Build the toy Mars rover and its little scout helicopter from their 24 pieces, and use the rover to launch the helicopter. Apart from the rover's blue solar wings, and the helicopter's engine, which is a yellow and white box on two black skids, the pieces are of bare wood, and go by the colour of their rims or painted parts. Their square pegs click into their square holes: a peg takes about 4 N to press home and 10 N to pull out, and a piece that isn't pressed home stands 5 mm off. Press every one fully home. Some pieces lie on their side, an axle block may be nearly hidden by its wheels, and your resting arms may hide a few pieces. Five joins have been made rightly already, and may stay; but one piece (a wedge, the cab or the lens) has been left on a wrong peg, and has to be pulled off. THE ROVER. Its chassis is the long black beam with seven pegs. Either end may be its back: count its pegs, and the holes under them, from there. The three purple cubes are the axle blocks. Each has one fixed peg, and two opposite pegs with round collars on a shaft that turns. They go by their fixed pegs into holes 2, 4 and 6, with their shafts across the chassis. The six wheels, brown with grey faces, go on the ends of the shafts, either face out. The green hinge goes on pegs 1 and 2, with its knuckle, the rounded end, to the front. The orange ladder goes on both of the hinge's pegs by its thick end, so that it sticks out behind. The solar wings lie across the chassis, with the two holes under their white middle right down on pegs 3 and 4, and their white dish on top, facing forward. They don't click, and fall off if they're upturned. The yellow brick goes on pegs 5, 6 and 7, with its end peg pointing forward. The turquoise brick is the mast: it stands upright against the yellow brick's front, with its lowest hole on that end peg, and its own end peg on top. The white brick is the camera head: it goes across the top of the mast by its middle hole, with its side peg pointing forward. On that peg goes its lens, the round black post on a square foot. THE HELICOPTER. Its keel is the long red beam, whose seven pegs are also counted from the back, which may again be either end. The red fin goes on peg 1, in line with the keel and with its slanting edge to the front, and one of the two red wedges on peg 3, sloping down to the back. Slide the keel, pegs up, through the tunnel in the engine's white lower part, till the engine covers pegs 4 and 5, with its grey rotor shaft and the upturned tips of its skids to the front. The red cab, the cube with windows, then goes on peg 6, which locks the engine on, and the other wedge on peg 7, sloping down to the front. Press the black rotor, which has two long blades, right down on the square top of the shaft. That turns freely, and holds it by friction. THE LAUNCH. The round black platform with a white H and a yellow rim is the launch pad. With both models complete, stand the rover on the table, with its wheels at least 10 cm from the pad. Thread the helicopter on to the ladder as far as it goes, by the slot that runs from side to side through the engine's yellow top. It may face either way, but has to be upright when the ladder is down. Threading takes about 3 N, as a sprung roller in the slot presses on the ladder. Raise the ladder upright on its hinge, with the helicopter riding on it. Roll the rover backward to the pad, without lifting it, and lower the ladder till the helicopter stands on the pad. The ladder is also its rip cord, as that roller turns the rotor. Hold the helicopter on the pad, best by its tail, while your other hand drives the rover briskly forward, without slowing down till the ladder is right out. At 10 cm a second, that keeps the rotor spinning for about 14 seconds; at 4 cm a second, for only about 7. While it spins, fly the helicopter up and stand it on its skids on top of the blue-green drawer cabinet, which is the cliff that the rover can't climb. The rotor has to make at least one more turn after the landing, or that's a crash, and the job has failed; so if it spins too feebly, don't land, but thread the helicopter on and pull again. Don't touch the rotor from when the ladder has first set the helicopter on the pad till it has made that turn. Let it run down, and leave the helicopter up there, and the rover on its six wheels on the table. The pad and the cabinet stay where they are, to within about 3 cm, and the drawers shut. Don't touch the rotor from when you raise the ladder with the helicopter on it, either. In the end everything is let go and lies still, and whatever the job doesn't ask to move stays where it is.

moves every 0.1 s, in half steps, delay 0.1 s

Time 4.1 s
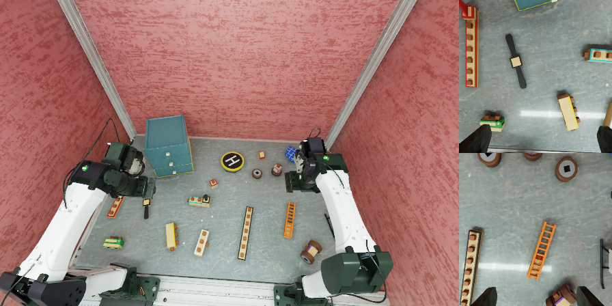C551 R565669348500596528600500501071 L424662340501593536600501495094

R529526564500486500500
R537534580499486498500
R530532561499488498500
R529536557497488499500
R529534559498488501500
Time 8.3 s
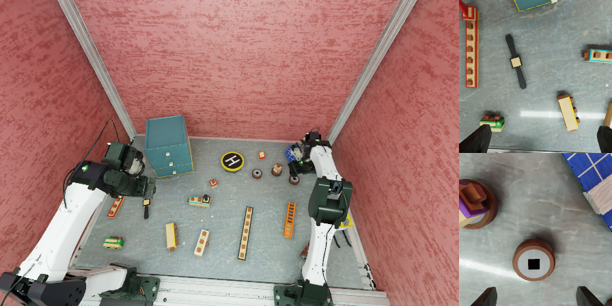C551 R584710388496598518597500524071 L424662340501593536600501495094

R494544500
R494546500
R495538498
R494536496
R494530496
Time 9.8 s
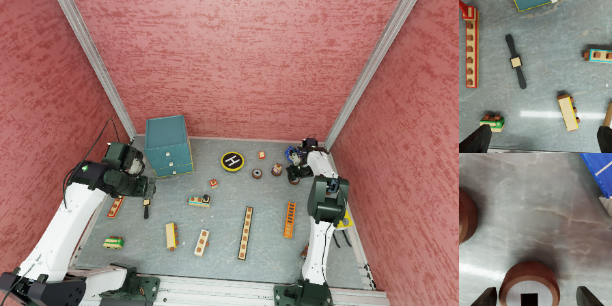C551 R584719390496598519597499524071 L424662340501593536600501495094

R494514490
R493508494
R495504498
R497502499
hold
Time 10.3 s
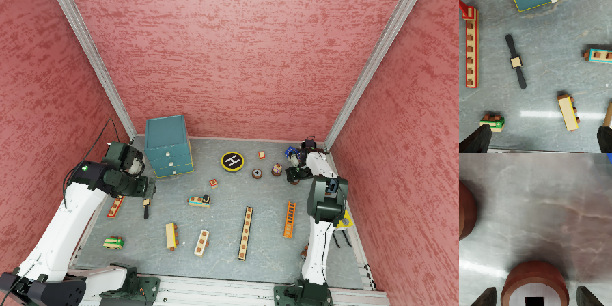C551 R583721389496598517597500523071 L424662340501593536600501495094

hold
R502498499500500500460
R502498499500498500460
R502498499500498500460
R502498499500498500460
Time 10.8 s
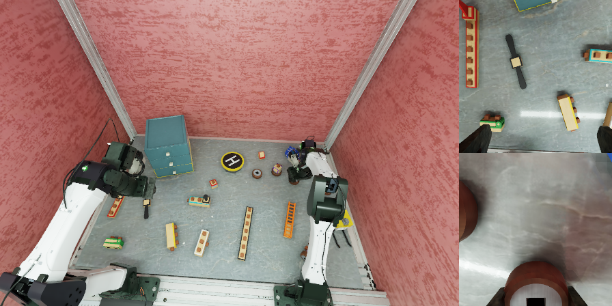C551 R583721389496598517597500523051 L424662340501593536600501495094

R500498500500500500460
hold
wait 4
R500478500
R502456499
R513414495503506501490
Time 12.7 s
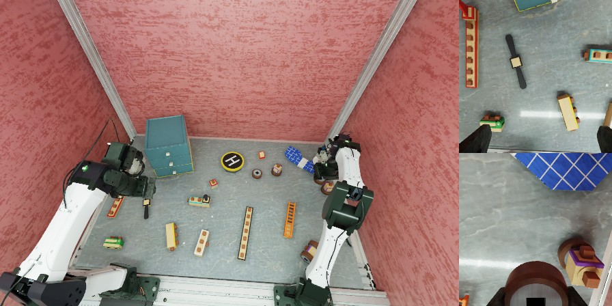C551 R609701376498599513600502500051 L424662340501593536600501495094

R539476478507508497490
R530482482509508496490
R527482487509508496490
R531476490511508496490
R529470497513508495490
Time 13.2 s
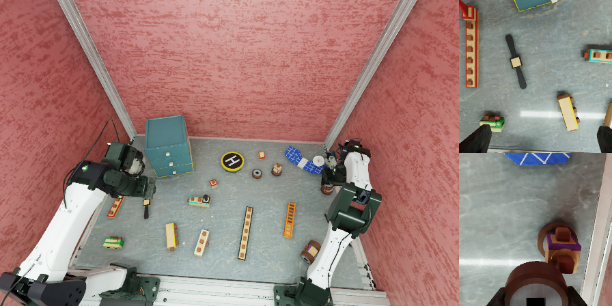C551 R615704371498599512600503495051 L424662340501593536600501495094

R525472497513508495490
R522474496511508496490
R521476494511508496490
R525478492509510495490
R524480491507510495490
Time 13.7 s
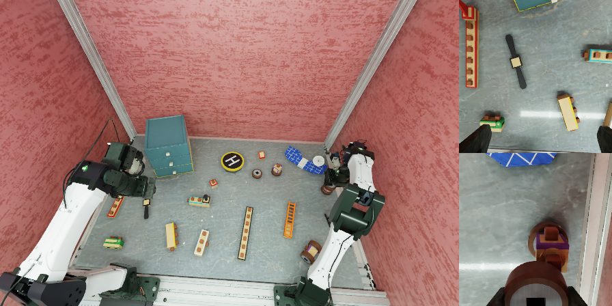C551 R617704371498599515600503492051 L424662340501593536600501495094

R521480492506508493490
R517478493504506494490
R513478495504504494490
R511478496504504494490
R511478496504504494490
R511478496504504494490
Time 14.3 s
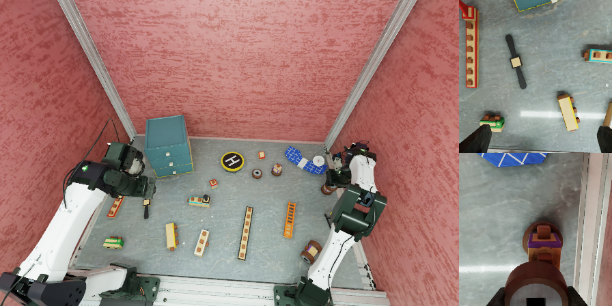C551 R618704370499599515599503490051 L424662340501593536600501495094

R508480499505504496490
R505482502505502496490
R501490504
hold
R498504501
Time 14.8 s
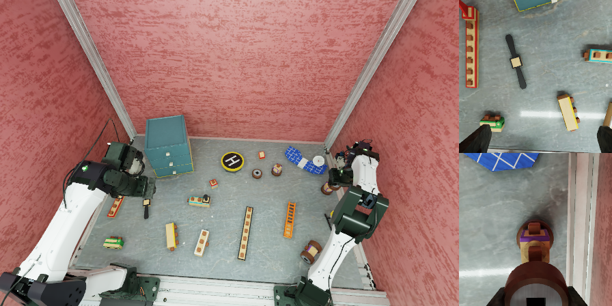C551 R620701370502598517599500488051 L424662340501593536600501495094

R498504501
R498504501
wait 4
R497504510
R498506516
R499506520501498502490
R503508525
R501516525499496503490
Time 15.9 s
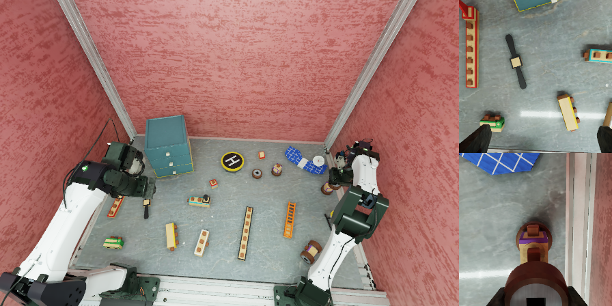C551 R621700371503598519599499488051 L424662340501593536600501495094

R496526523495496504490
R493530520493496505490
R491524514493496505490
R493520509495496504490
R493518505495498504490
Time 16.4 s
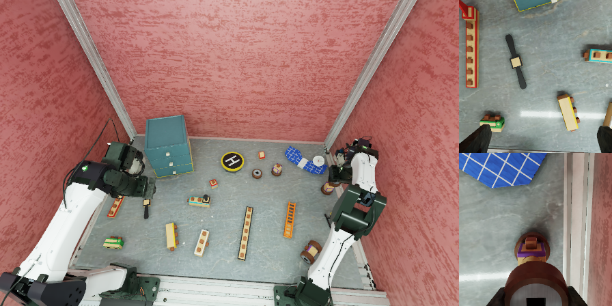C551 R621701374503598519599500489051 L424662340501593536600501495094

R495518504495498504490
R494518507495498504490
R496518506
R495516504
R494512500
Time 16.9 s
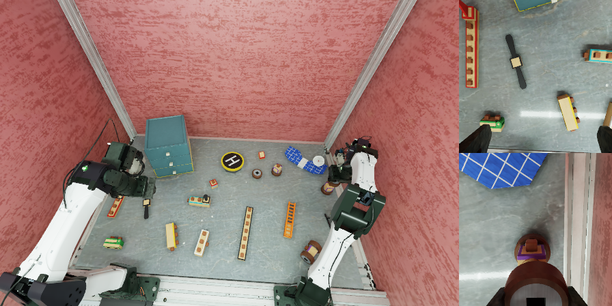C551 R621702374502598518599500489051 L424662340501593536600501495094

R494504502
R497498503
R499498503
hold
hold
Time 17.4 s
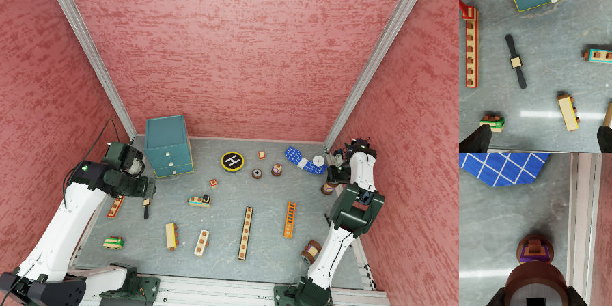C551 R620703375501599517599501490051 L424662340501593536600501495094

hold
R499502503
R500504504
R500506504
R500506504
R499504503
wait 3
R501502504
R501502504
hold
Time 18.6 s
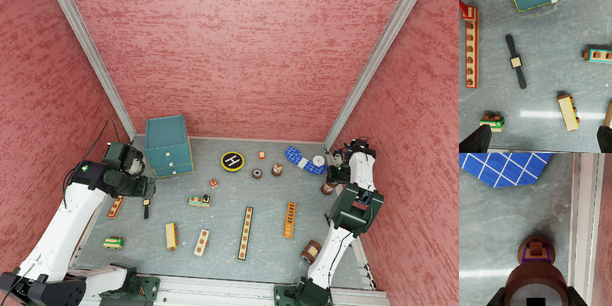C551 R620704375500599517599501490051 L424662340501593536600501495094

hold
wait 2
R501504497
R505506496
R503506497
R502506495
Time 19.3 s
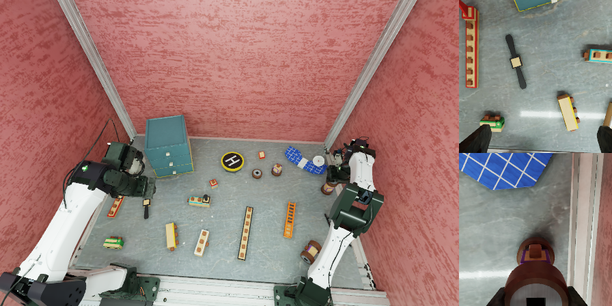C551 R621704376501598518599501490051 L424662340501593536600501495094

R502506493
R501506491
R501506491
R502504493
R500502496
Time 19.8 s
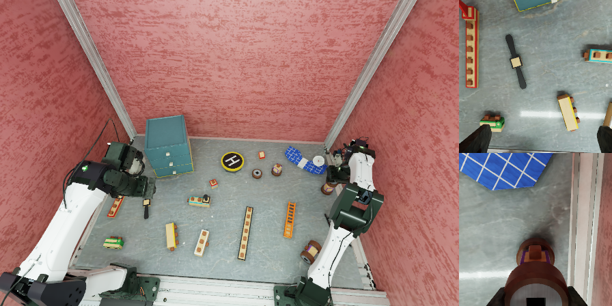C551 R620705375501598518599501490051 L424662340501593536600501495094

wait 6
R499500496
R498500494
R498500494
R498500494
R498500494
R498500494
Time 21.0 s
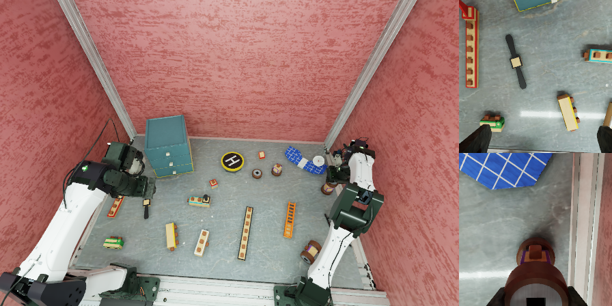C551 R620705375501598518599501490051 L424662340501593536600501495094

R496500495
R496500495
R498500494
R498500494
R499500496
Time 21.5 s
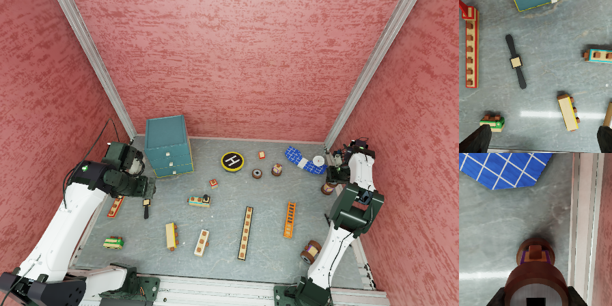C551 R620705375501598518599501490051 L424662340501593536600501495094

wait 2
R499500498
R499502498
R499504498
R499506496
R499506498
R499508498
R499508498
R499508498
R499508498
R499508498
R499508498
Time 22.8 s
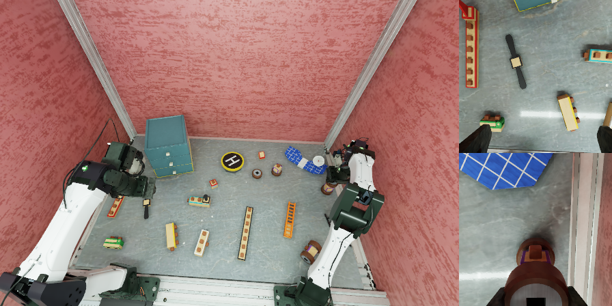C551 R620705375501598519600501490051 L424662340501593536600501495094

R499508498
R500508500
R499508498
R499508498
R500508500
R499508498
R500508500
R500508500
R499502498
R499496498
R499496498
R499496498
R499498498
R499500498
R499502498
R499504498
R499506498
R499508498
R499508498
R499508498
R499508498
R499508498
R499508498
R499508498
R499508498
R499508498
R499508498
R497508499
R499508498
R499508498
R499508498
R499502498
R499496498
R499496498
R499496498
R499498498
R499500498
R500502500
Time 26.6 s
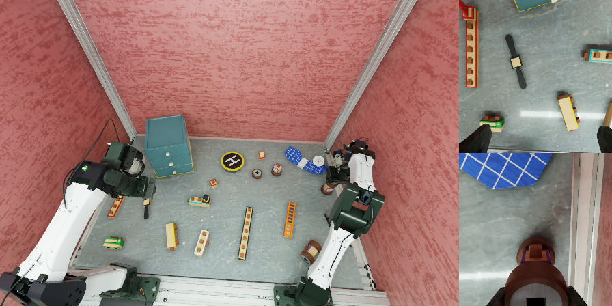C551 R619705374500599516599502490051 L424662340501593536600501495094

R504498509
R504498511505500496490
R506500510505500496490
R505500509505500496490
R507500506
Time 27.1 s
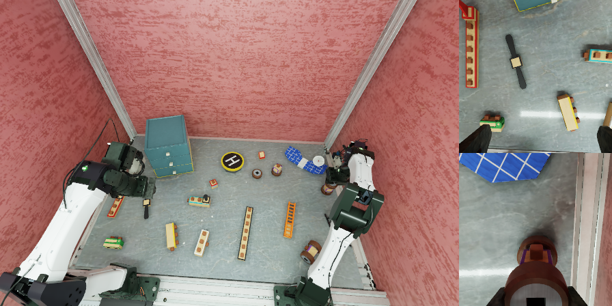C551 R620706374500599516600501490051 L424662340501593536600501495094

R505498507
R504496505
R503496503
R503496503
R503496503
R503494503
R503494503
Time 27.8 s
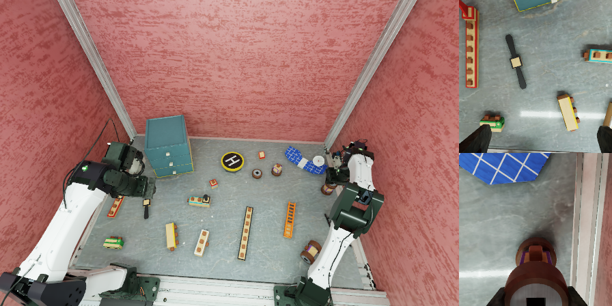C551 R620707374501599517600501490051 L424662340501593536600501495094

R501494504
R501494502
R501494502
R502494499
R497516493494502502490
R493536483489502504490
R491550478483502507490
R489560472479502508490
R490558474479502508490
R490558474479502508490
R492558473480502510490
R497532486489502504490
R502508499498502501490
R499508498
R501510497
R499510498
R501510497
R499510498
R501510497
R499510498
R501510497
R499510498
R501510497
R499510498
R499508498
R499508498
R498504501500500500515
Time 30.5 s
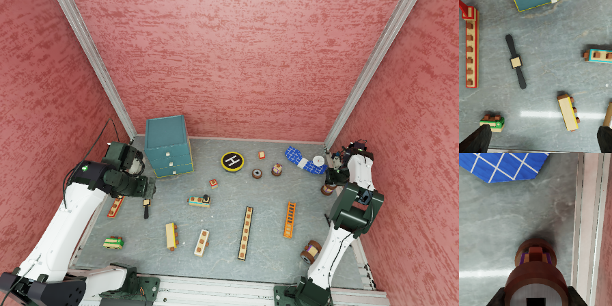C551 R620707374501599517599501490051 L424662340501593536600501495094

R494500502500498500515
R496500501500498500514
R499486509
R504470516511498496500
R505466519513498495500
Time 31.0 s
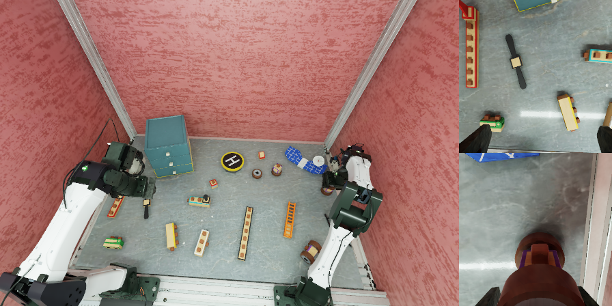C551 R619712371498599511599503489065 L424662340501593536600501495094

R505466519513498495500
R505464519513498495500
R505466519513498495500
R505466519513498495500
R505466518511498496500
R503468514509500496500
R502470512507500497500
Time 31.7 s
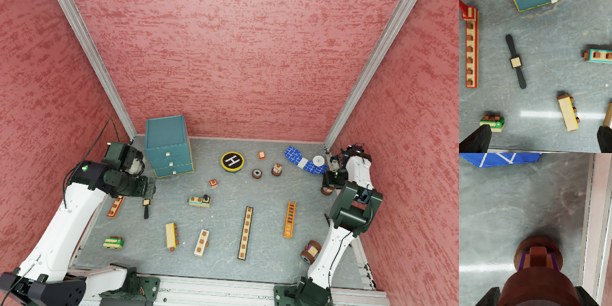C551 R619711373499599513599502490065 L424662340501593536600501495094

R499480509506500498500
R497492503
R496502500
R497506499
R499506496
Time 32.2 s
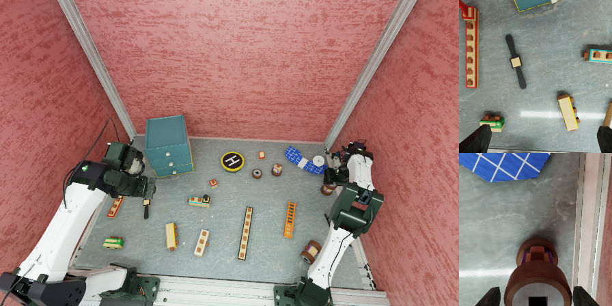C551 R620707374501599516599501490065 L424662340501593536600501495094

R499506498
R499506498
R499506496
R499506498
R499506498
R499506498
R499506498
R502486493498500501505
R503466490498500501505
R503446490
R503434492
R474440495503486501500
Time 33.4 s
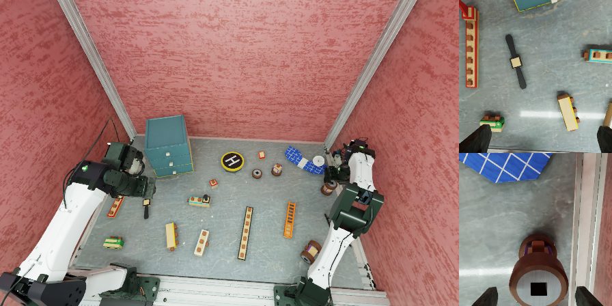C551 R619702374501599516599501490069 L424662340501593536600501495094

R444452498503474503500
R441464497503472503500
R426472507505470502500
R418484510505472502500
R415494514505474502500
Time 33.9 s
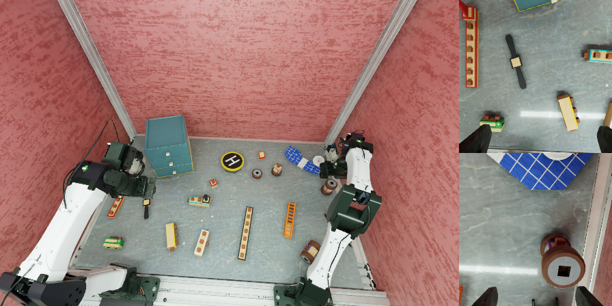C551 R610695376497598519600502502069 L424662340501593536600501495094

R439496513507482502500
R441494519509484501500
R438494522510484498500
R428494524510484498500
R443494520508488499500
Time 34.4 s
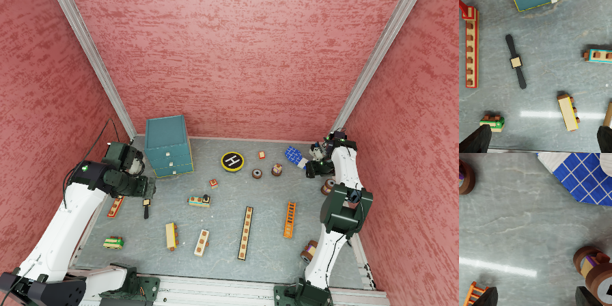C551 R595696378493598519599504515069 L424662340501593536600501495094

R440496521508488499500
R438498524509490501500
R430502523509490501500
R447500518507492502500
R440500521507492502500
